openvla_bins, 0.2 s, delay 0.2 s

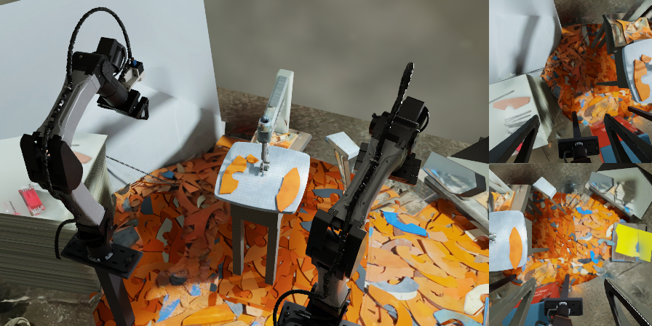R 329 23 1117, 16 32 93, 93 27 -25, 93. L -309 -141 1300, 19 33 92, 91 30 -30, 88. Camera 1003, 1 -71 -70

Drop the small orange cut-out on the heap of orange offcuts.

128 128 128 128 128 128 255 150 135 134 134 139 131 226
